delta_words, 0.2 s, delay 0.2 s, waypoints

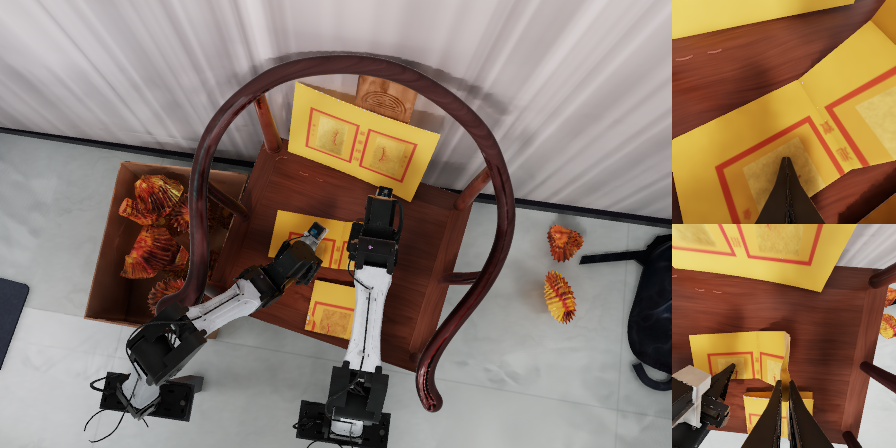R 82 1225 237, 4 95 32, 97 4 -24, 9. L -57 1356 230, 40 77 50, 79 -1 -62, 0. Camera 1374, 0 98 21, 100 0 0

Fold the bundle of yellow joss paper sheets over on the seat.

R left 68 up 45 away 4 tipaway 3 ccw 1 tipleft 13 close 9 L left 7 down 9 near 5 tipnear 1 tipleft 1
